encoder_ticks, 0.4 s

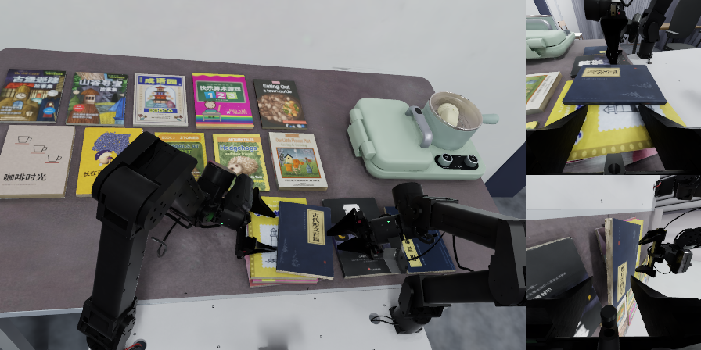R joints -3 69 22 -33 -52 -167, 178 -176 51, 15 79 -60, 12 59 80, 64. L joints -38 108 40 21 54 41, 208 -28 41, -17 -89 -42, -98 19 0, 87. Camera -251 201 839, 60 -23 -77, -14 -97 18
2010,2834,2304,1672,1451,145,64,1616,3276,2507,2286,2666,2510,87

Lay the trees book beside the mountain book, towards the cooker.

2011,2832,2303,1687,1420,155,64,1619,3278,2501,2284,2664,2510,88
